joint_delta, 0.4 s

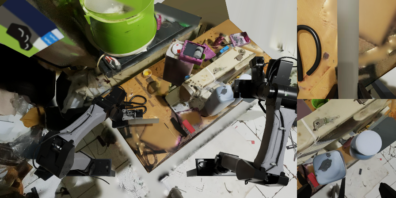R joints -13 75 100 -84 -5 -11, 277 -355 313, 51 0 -86, -1 -100 0, 92. L joints -31 82 53 -50 20 55, 206 129 73, -3 -37 -93, -100 -4 5, 27. Camera -74 31 1054, 38 -1 -93, 0 -100 1

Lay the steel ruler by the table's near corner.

L407510521428487924473
